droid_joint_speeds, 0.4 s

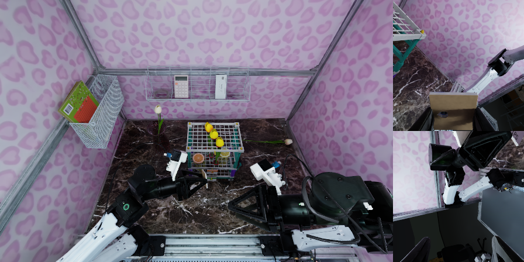R joints 86 63 103 -62 2 90, 25 -31 471, 8 92 -38, -4 -38 -92, 67. L joints -40 43 44 -7 35 -37, 154 49 347, 24 -97 -8, -71 -24 66, 41. Camera -81 59 886, 63 1 -77, 0 -100 -1

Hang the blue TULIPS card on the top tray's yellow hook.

[0.00, 0.00, 0.00, 0.00, 0.00, 0.00, 0.27, -0.20, -0.03, -0.08, 0.48, 0.12, 0.21, 0.61]
